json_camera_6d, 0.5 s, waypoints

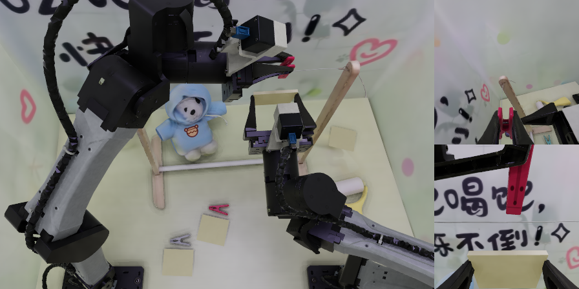R 102 -76 546, -4 -97 22, 100 -5 -2, 75. L 98 -118 453, 98 -4 20, 5 100 -6, 15. Camera 872, 0 -41 -91
{"right": {"position": [0.102, -0.076, 0.546], "rotation": [-0.030, -0.223, -0.974, 0.999, -0.049, -0.020], "gripper": 0.075}, "left": {"position": [0.098, -0.118, 0.453], "rotation": [0.200, -0.069, -0.977, 0.051, 0.997, -0.060], "gripper": 0.015}}

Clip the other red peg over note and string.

{"right": {"position": [0.098, -0.077, 0.543], "rotation": [-0.026, -0.184, -0.983, 0.998, -0.067, -0.014], "gripper": 0.070}, "left": {"position": [0.096, -0.120, 0.444], "rotation": [0.171, -0.032, -0.985, 0.058, 0.998, -0.023], "gripper": 0.010}}
